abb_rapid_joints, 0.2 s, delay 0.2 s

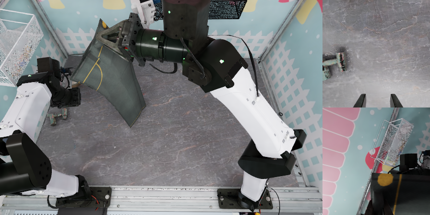R joints 51 112 143 -37 -23 65, 279 147 514, 27 96 -10, 34 -20 -92, 11. L joints 12 89 73 -54 2 4, 342 375 140, 33 4 -94, 14 -99 0, 31. Camera -43 23 781, 50 -1 -87, 1 -100 1
T_ROB_R: MoveAbsJ [51.3,111.8,142.5,-37.0,-22.7,64.9], vmax, fine, tool0;
T_ROB_R: g_MoveTo 11.3;
T_ROB_L: MoveAbsJ [12.1,89.3,72.8,-54.1,1.9,4.2], vmax, fine, tool0;
T_ROB_L: g_MoveTo 31.2;

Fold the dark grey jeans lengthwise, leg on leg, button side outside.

T_ROB_R: g_MoveTo 0.0;
T_ROB_L: g_MoveTo 31.7;
